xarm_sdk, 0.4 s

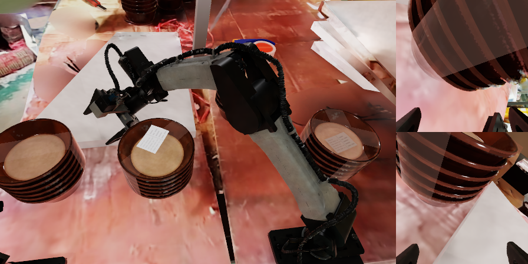R 326 172 76, -36 83 -42, 73 54 42, 94. L 135 353 65, 35 -84 -41, -41 -53 74, 94. Camera -88 -3 554, 61 -13 -78, -13 -99 7
right.set_servo_cartesian([325.8, 172.3, 75.9, 135.0, -53.3, 164.9])
right.set_gripper_position(850)
left.set_servo_cartesian([134.8, 353.0, 65.5, 119.2, -32.2, 5.8])
left.set_gripper_position(850)

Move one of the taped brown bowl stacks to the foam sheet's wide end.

right.set_servo_cartesian([304.9, 195.9, 67.9, 124.1, -53.8, 181.3])
left.set_servo_cartesian([137.2, 333.7, 71.4, 109.9, -30.6, 11.3])
